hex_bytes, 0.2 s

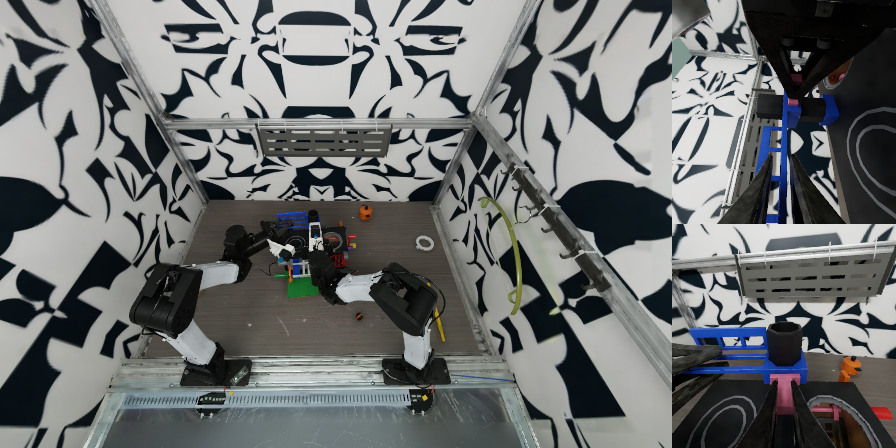R -64 678 520, -15 1 99, 99 1 15, 14. L -150 666 539, 79 0 61, 1 100 -1, 21. Camera 891, 1 77 63, 100 -1 0

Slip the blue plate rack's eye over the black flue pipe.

7F881E81C7EB7FF800FFF800800800800800800C14
